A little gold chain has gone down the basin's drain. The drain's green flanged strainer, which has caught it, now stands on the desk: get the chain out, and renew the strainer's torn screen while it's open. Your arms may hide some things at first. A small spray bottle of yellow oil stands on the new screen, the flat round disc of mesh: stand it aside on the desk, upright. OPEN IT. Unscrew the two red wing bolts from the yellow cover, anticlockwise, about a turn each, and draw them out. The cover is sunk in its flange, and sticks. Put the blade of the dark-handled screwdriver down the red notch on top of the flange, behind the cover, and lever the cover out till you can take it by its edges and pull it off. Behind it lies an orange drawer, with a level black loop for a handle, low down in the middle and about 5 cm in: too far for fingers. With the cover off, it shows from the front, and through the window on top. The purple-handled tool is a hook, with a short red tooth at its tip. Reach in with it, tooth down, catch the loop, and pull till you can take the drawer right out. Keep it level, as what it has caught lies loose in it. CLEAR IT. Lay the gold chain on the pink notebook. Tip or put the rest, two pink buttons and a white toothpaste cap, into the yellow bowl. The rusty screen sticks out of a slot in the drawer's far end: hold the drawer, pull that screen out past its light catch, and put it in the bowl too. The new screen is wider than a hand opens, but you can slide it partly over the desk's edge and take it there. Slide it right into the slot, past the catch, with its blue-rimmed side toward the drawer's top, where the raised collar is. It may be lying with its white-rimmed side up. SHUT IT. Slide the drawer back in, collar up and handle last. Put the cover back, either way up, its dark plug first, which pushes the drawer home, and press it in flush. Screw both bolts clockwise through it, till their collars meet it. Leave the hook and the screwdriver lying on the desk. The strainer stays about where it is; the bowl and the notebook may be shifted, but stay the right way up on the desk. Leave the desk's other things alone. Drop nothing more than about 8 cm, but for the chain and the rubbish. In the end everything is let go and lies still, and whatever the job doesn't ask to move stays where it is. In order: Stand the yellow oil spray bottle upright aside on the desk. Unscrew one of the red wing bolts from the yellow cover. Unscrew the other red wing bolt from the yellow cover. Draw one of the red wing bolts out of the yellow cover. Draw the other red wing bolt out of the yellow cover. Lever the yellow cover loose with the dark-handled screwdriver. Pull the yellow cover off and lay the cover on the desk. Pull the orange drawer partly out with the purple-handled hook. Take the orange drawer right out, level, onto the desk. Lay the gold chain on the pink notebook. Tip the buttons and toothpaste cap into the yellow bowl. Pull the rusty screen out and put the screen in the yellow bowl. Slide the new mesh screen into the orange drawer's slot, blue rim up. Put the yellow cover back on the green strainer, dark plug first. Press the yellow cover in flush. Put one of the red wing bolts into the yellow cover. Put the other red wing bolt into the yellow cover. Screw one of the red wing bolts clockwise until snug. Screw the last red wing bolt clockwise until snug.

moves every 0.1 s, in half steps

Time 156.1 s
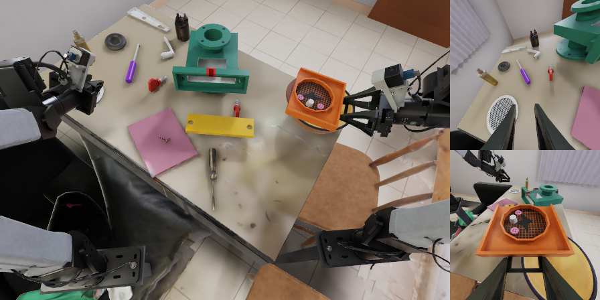C563 R574608336415539535537496593052 L420618360520543588588531465030

R539488537495516511490
R537492533495514511490
R535494532495514509490
R530496528493512509490
